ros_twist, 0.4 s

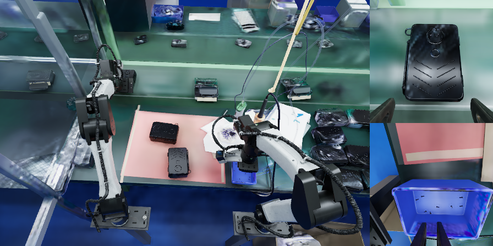R 186 -194 71, -6 -2 -100, 99 -9 -6, 13. L 600 363 61, 68 0 -74, 0 -100 0, 93. Camera -164 23 891, 56 2 -83, 5 -100 1

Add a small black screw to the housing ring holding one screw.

right_twist: {linear: {x: 0.000, y: -0.020, z: -0.007}, angular: {x: -0.01, y: 0.01, z: 0.00}}
right_gripper: {position: 0.012}
left_twist: {linear: {x: -0.009, y: 0.001, z: 0.007}, angular: {x: -0.01, y: 0.01, z: 0.01}}
left_gripper: {position: 0.094}
